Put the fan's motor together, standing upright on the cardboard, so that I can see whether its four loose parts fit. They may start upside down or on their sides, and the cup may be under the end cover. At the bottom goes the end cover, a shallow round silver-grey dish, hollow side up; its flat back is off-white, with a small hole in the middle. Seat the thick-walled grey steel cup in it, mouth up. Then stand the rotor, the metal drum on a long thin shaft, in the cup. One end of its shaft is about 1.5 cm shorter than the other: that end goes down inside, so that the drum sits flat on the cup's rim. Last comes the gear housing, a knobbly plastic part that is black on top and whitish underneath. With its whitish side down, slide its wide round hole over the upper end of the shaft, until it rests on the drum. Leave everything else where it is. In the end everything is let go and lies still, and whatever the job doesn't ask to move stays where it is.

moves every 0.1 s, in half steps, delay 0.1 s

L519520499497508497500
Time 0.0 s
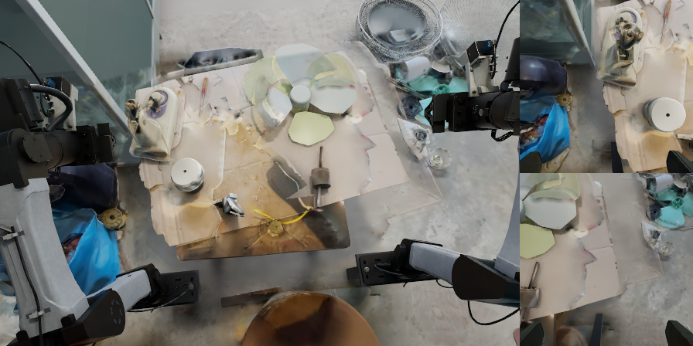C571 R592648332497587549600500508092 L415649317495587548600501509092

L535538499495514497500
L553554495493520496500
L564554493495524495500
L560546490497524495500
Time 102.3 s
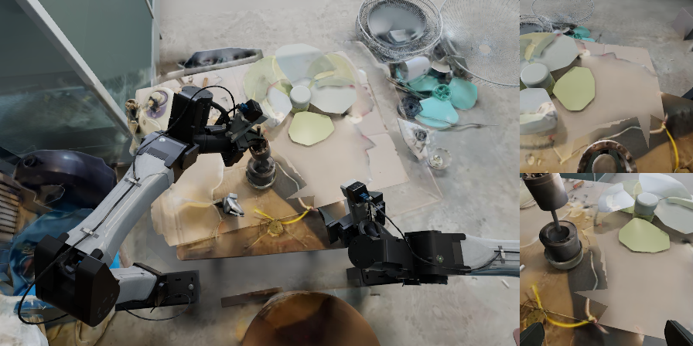C571 R541684296457550575587501549091 L499673329580554526535494406008

R504514501 L496538483
R504514499 L499534487
R504514499 L500528490494498500492
R504514501 L502528492493498502492
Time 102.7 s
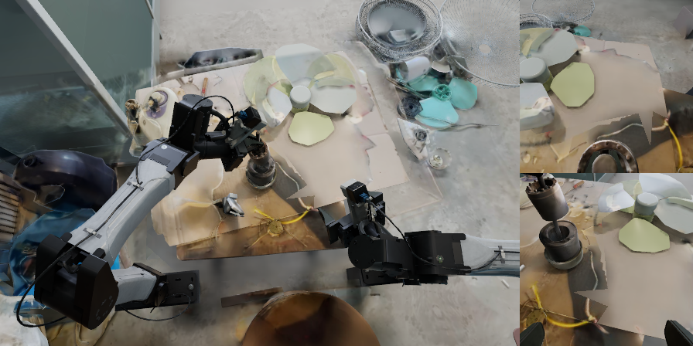C571 R541684296457550575587501549091 L498677328580554527535494407008

R506514501 L502532492491498502492
R504514501 L502538492489500503492
R504514499 L502544492488500505492
R504514499 L502544492488500505492
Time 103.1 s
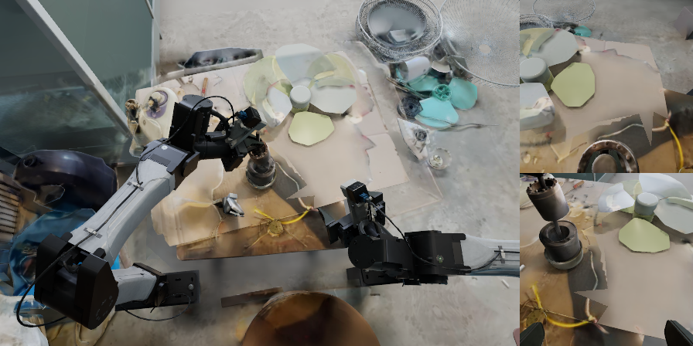C571 R541684296457550575587501549091 L499677328580554527535494407008

R504514501 L502542492489500503492
R506514501 L502540492489500503492
R506514501 L502540492489500503492
R504514501 L502540492489500503492
R504514499 L502540492489500503492
R504514499 L502540492489500503492
R504514501 L504540491489500503492
R504514501 L502534492491500504492
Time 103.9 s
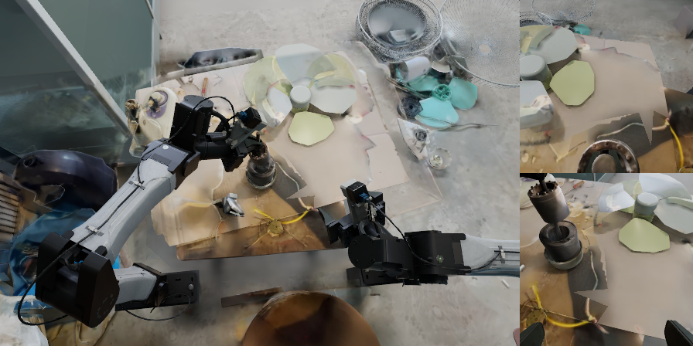C571 R541684296457550575587501549091 L498679328580555526535493407008

R504514499 L501518494493500502492
R504514499 L503508497
R504514501 L503508497
R506514501 L503508497
R504514501 L503508497
R504514501 L503508497
R504514501 L503508497
R504514499 L503506497
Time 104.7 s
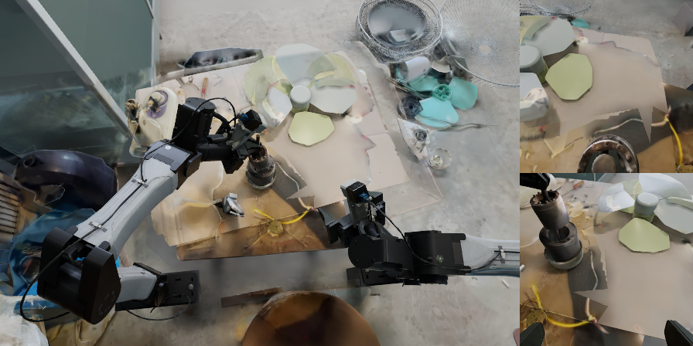C571 R541684296457550575587501549091 L498682328579556525536491407008

R504514499 L503504497
R504514499 L503504497
R504514501
R504514501
R504514501
R504514499
R504514499
R504514501
R506514501
R506514501 L500508498501500502492
R504514501 L502514499502500507492
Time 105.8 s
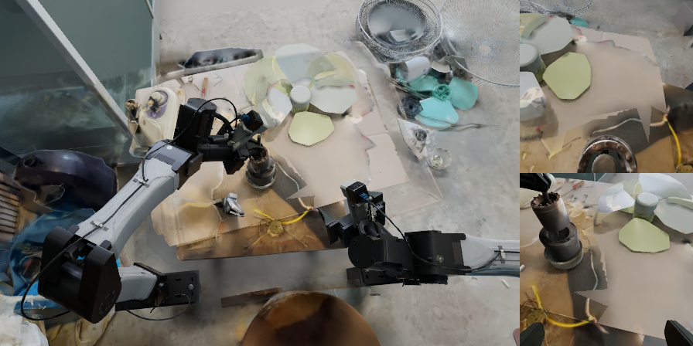C571 R541684296457550575587501549091 L499682327579556524536490407008

R504514499 L504516499502500509492
R504514499 L504516501504500509492
R504514501 L501514502504500507492
R504514501 L500514502505500505492
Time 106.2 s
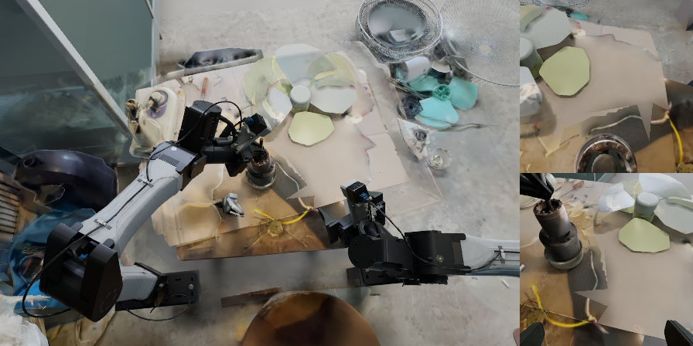C571 R541684296457550575587501549091 L500685327577559524536491407008

R504514499 L498514501
R504514499 L498514501503500503492
R504514501 L496516501501500504492
R506514501 L494520499
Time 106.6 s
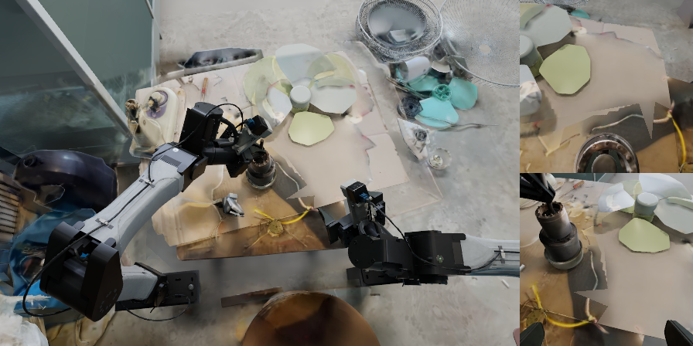C571 R541684296457550575587501549091 L500686327576560525536492407008

R504514501 L492524498497500505492
R504514501 L491530496496500507492
R504514501 L491534496494500509492
R504514499 L489538493494498509492
R504514499 L489542493491498510492
R504514499 L488546491491498510492
R504514501 L486550490489498512492
R504514501 L484554488488498514492
R504514501 L500500500500500500492
R504514501
R504514501
R504514499
R504514499 L498502500500500502524
